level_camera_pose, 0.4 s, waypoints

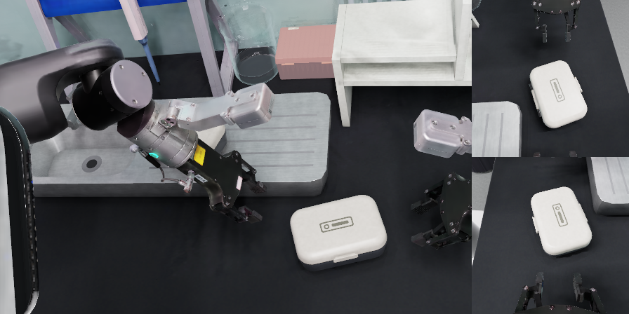R 101 691 402, -69 71 12, 17 0 99, 41. L -124 669 453, 49 87 -7, -16 1 -99, 41. Camera 760, -17 77 61, 98 22 0
R525673351431571512517500599041 L469667363549587493484501401041

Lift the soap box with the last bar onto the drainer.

R525673351431571512517500599040 L469673362549587492484500401040
